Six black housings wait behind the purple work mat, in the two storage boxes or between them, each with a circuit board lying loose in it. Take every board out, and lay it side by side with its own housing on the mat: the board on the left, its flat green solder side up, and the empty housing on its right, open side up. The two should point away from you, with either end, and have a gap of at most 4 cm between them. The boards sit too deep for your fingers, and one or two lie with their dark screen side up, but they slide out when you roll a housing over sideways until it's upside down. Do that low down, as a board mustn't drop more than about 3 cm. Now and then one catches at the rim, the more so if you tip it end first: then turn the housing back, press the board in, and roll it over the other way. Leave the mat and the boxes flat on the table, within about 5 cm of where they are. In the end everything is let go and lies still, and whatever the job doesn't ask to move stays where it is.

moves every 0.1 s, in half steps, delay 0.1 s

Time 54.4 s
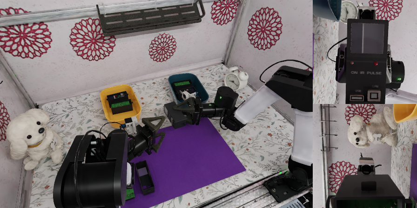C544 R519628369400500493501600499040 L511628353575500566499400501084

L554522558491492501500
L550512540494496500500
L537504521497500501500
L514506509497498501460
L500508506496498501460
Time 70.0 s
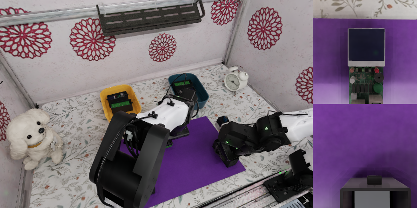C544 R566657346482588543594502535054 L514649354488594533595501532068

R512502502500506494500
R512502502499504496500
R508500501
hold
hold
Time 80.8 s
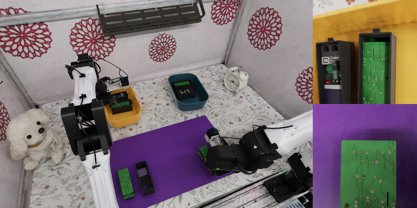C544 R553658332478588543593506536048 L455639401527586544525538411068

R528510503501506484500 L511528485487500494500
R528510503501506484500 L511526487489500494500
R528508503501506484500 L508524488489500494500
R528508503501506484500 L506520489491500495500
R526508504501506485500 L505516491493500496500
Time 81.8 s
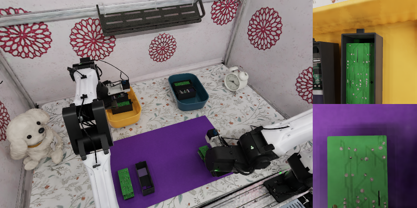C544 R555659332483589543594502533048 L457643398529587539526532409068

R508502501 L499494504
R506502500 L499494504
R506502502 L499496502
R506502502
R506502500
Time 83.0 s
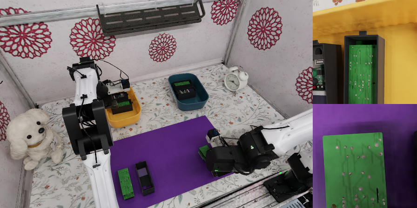C544 R556659332485589543594500533048 L457642399530587539526533409068

L526540534
L538558542
L530572542499500502500
L516574539
L499558529
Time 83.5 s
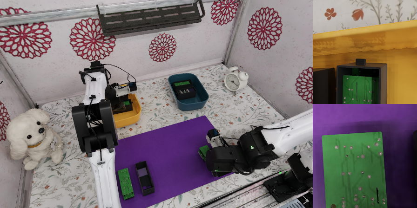C544 R556660332485589543594500533048 L464652404532587537526530408068

L492538525503498505500
L487516519504498506500
L489508515503498505500
L488502511503498505500
L489500509503498505500
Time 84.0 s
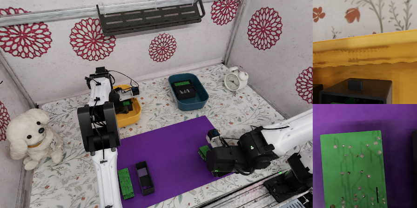C544 R556660332485589543594500533048 L466659406532587537526530408068

L491502503
L491502503
L491502503
L492502504
L495500503
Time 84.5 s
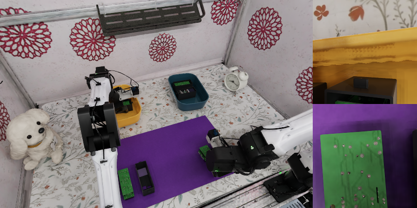C544 R556660332485589543594500533048 L465659407531587538526531408068

L496502501
hold
hold
hold
hold
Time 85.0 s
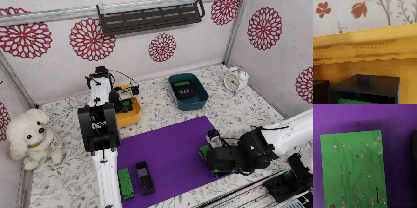C544 R556660332485589543594500533048 L464659407530587538526531409068

hold
L501502498498500499460
L501502498500500500460
L501502498500500500460
L501502498500500500460
L501500498500500500460
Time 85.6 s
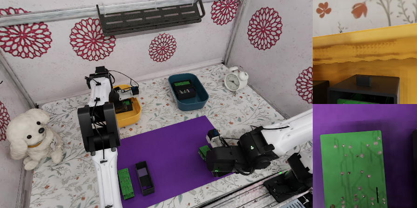C544 R556660332485589543594500533048 L464659407530587538526531409048

L501502498500500500460
L501502498
hold
hold
hold
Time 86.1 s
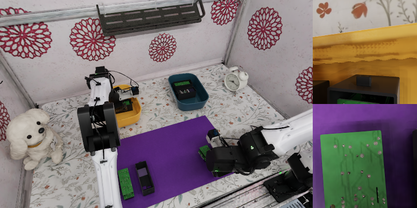C544 R556660332485589543594500533048 L464659407530587539526532409048

R500478500500502506500 L499470502506500502490
R500456500500502513500 L498438506513500504490
R494420498497500527500 L501392504520498503490
R492398497497498535500 L503346503527494501490
R476382496489492551500 L523294495530482485490
R460376495483486562500 L543254491531472470490
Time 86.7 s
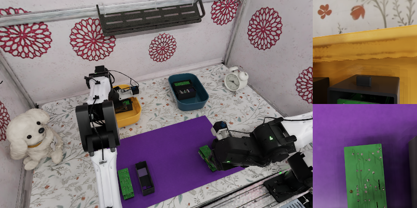C544 R555647333470586542593516533048 L465654406530587540528532410048

R450398498476478566536 L570278479517456444490
R442424497471470568536 L594324466501446420490
R440450503469466568519 L604390453484446408490
R435456504468462569500 L610424457479448406490
R432452509467462573500 L606426468481450407490
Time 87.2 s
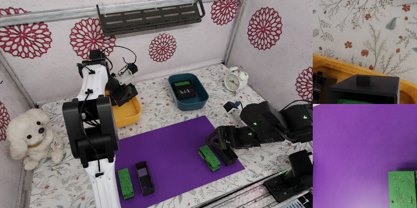C544 R551631339437571530577555531084 L475630397541577549564514424048

R429448512468462576500 L602414473484450408490
R433448518469462578500 L597400476489448408490
R435450523469464580500 L594396479491450408490
R443444525471466581500 L593398481491450408490
R448430529474468584500 L590402484491450408490
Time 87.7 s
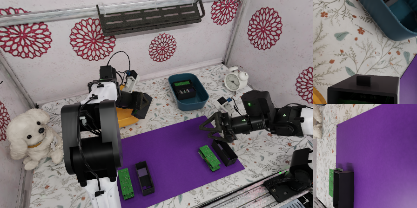C544 R545633350414549512550584518084 L491633385559564549581459458048

R456424530480470584500 L586404482491448406490
R464424532483474583500 L583402486493446407490
R470438528485480569500 L581402485495448410490
R473446531489484558500 L576402488496450412490
R480446515498486544500 L568424487496458429490
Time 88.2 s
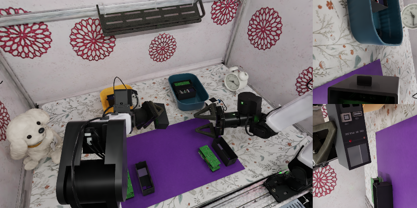C544 R539635361402518502518598498084 L508635373566546559556417502047

R485440501506486534500 L559448486497468446490
R488436492512486527500 L542442501506480464490
R491452490511488518500 L530430512516488478490
R495472490509488511500 L517416525526492486490
R495480490506490508500 L508416526528496491490
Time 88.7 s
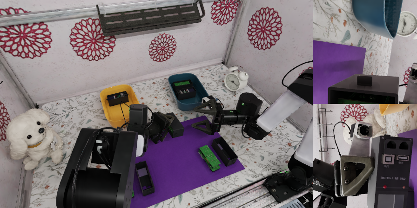C544 R538631364400504500504600496084 L518640366566540563532409524047

R495482490506490508500 L507422523527498494490
R496486492504492506500 L508424522527500496490
R497492495503494503500 L508426520526500498490
R499496497 L508426522528500499490
L506432521526500498490
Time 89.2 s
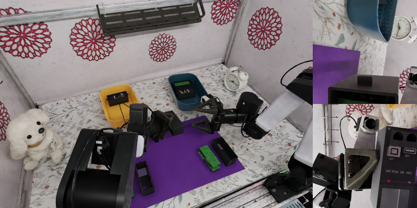C544 R537628363400501496501600499084 L518637366566538565530407523047

L504446518520500498490
L504468512513500500490
L503486505
hold
hold
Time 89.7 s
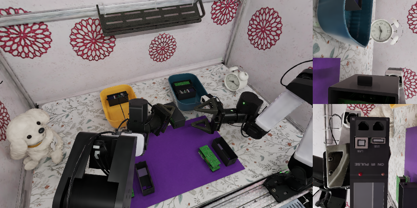C544 R537628362400501495501600499084 L518629369566530569529405514047

hold
R478512509497506497500
R456522517494510494500
R429522512494508494500
R411518502496506494500
R429506493499502497500
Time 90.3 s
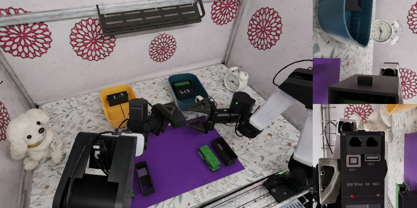C544 R530630364400502497502600498084 L518629369566530569529405514047

R453500489501498498500
R479502493499500497460
R491506497499500497460
R496508499499502497460
R497508497499502497460
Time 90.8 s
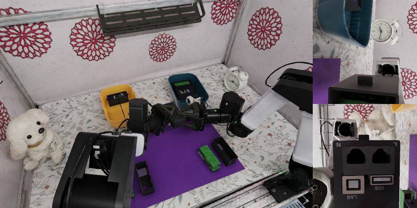C544 R522629363400501496501600498043 L518629369565530569530405513047

R497508497499502497460
R497508497499502497460
R497508497499502497460
R499502496501500498490
R503498497502500501490
R503498497 L502500501498502499523
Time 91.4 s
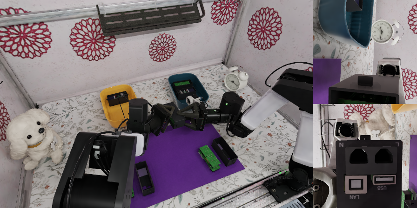C544 R522629363400501496501600498041 L518630369565530569530405514047

R503498497 L502500501498502499523
R503498497 L503500499498502499520
R503492497 L500512494
R504492495 L500512494
R504492495 L500512494
R501490496 L502512494
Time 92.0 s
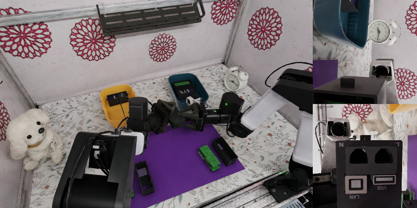C544 R522630363400502497502600497041 L518628370566529569529405512068

R501490498 L484508472496506501500
R501490498 L469506447495510503500
R519504494508496496490 L433512412493506508500
R539518492510494489490 L397522392492498516500
R571558503514498471490 L410536385490488524500
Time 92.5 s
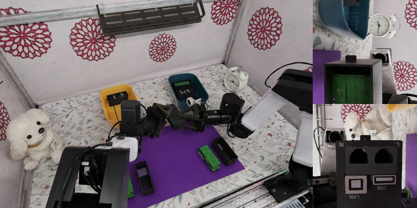C544 R523631362400504495504600498041 L512626362567530568531406511068

R594586523518502460490 L439550387488484530500
R584614532524506441490 L475556418486490523500
R564634530525506424490 L486558449482492515500
R528608511522502427490 L488554479482494509500
R505576504520500435490 L489546488483494507500
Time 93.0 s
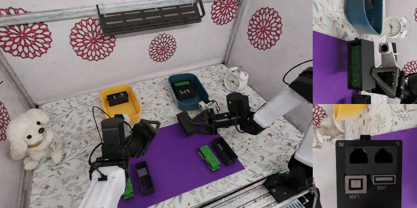C544 R538648367406533503534594509041 L502627345559537572541410512068

R494542498518500447490 L492536491488496504500
R494524498515500454490 L494530494491496503500
R501514503514502458490 L493528496491496503500
R503510503512502458490 L493526496491496503500
R506508502510504457490 L495524496493496502500
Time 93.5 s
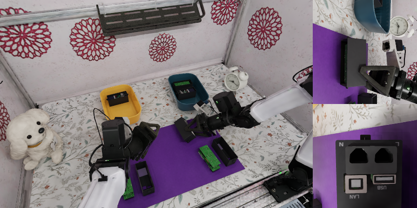C544 R535654366419559507559578520041 L502630345557540572542411515068

R508506501511504455490 L497520497493498502500
R513510498510506451490 L499514497
R520514498510506444490 L499504502
R526522498512506434490
R532530498513506424490 L499496502
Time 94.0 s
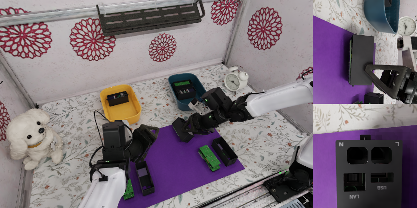C544 R533653366436575513576560527041 L501633344556543571543412519068

R531532496515506417490 L499496502
R534530494517506411490 L501494503
R528526492518506415490 L501494503
R526522492519506420490 L501494503
R522518491515506436490 L499494502
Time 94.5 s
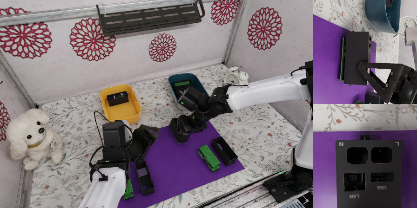C544 R528653365469592525591522534041 L501633344556543571543412520068

R514514490511506449490 L501494503
R510510489505506468490 L501494503
R502504488502504482490 L501494503
R506504489499504489490
R507504492497504491490
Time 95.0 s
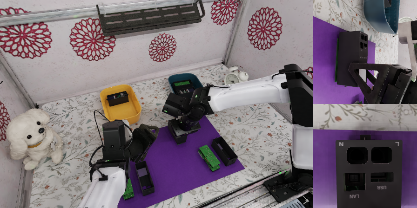C544 R525653364487594532593501536041 L501633344556543571543412519068

R509496497498506493490
R508486501497506495490
R509488499497506495490
R509490499497506495490
R511494497497506495490
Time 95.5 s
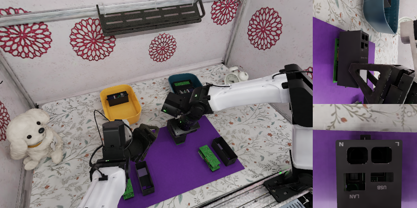C544 R524652363486594532593501536041 L501633344556543571543412519068

R511494497497506495490
R511494497497506495490
R511496497497506495490
R511500499497504495490
R509502499
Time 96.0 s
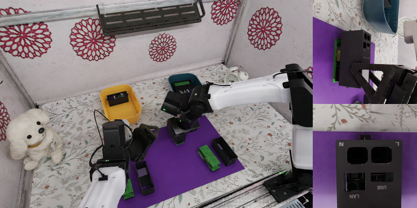C544 R524651363487594531594502535041 L501632344556543571543412519068

R507504498
R505506497
R504504499
R506506500
R504504499
R504506499
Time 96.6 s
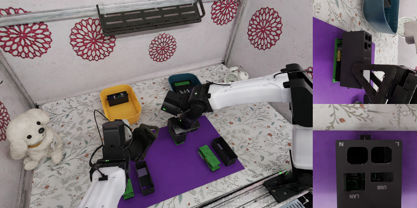C544 R525650363487594531594501534041 L501632344556543571543412519068

R504506499
R504504499
R505506497
R503504497
R502492501502500501490
R499478502503500505490
R491460501504500514490
R482442502506500521490
R466396499504496546490
R451354496502494570490
R444350492491490596490
R437362492480488611490
R447398495471486611490 L507496511505500491516
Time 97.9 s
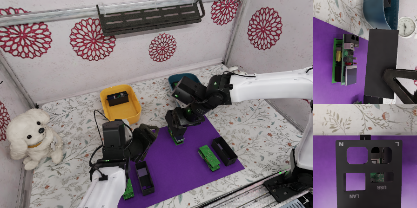C544 R523635361462588528590527535041 L501632344556543571543412519068

R446416492469482610490 L514490522510502482516
R450418492469480610490 L521478532517502470508
R452406492473480613490 L524468535523502461500
R457404496473482613490 L528464537527500456500
R463406498474482614490 L528458537530500453500
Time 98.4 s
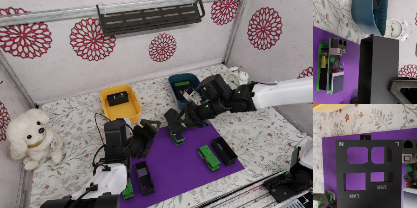C544 R523635361423563508564575520041 L503632349561532572531406516084

R475406498478484611490 L526456534530500453500
R487410500481486607490 L523454531530498455500
R494428500484490592490 L518458527525498464500
R499442502486494580490 L514464522520496471500
R503438499495494564490 L506468515516496482500
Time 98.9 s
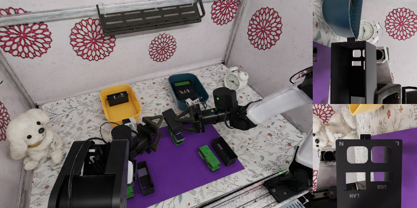C544 R522637362404526499526596499041 L509632356566511574506401509084

R503428497504494552490 L501470509515496488500
R501410496515494543490 L496472505513496494500
R501414496520494534490 L495480503510494495500
R504438495517496525490 L495488503507496498500
R506450496515496520490 L495492503505496497500
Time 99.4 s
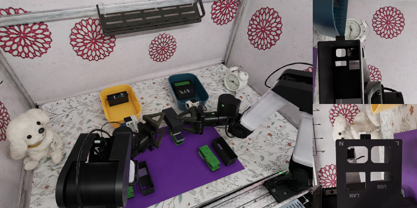C544 R521635363400509497509599492041 L510629357567503574500400503084

R505454497515496518490 L496498501
R505460497514498515490
R503466497513498513490
R501472496509498510490
R501478498508500507490 L499506497
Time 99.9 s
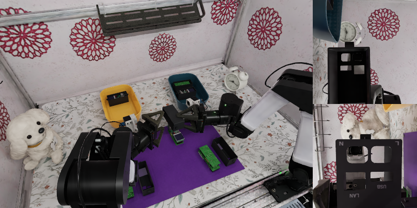C544 R522631362400504496504600496041 L509628358566500575499400501084

R500484500504500506490 L501506496
R500492500 L501506498
L501504498
hold
R500504500
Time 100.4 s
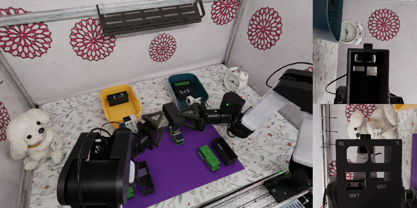C544 R522628362400500496500600499041 L509628358566500575499400501084

R500504500
R500504500
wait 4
L509512518496496501500
L515522537491492501500
L532520555493494502500
L540510568497494501500
L535496554502498501500
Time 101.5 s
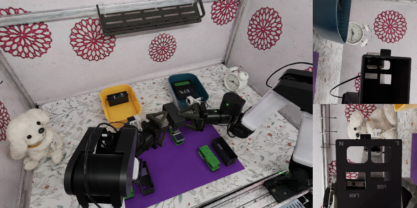C544 R522628362400501496501600499041 L513631362565504576499400506084

L526488534504500501500
L511490518504500501460
L502492513502498501460
L499492510502498501460
R497492501 L497500508500498500460
